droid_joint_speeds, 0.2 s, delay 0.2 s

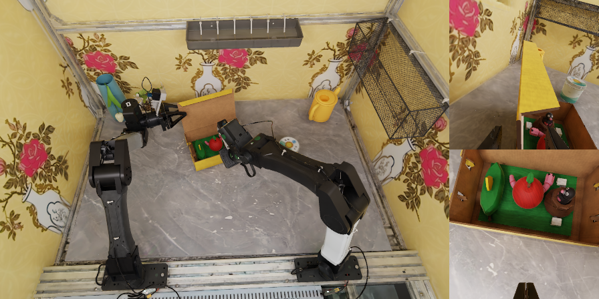R joints 42 105 84 -35 9 12, 368 -11 144, 50 25 -83, 46 -89 1, 0. L joints 2 136 91 44 75 -11, 549 164 175, 30 -95 -1, -93 -29 21, 35. Camera -122 11 919, 55 0 -84, -3 -100 -2

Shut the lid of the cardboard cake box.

[0.00, 0.00, 0.00, 0.00, 0.00, 0.00, 1.00, 0.00, 0.00, 0.00, 0.00, 0.00, 0.00, 0.79]
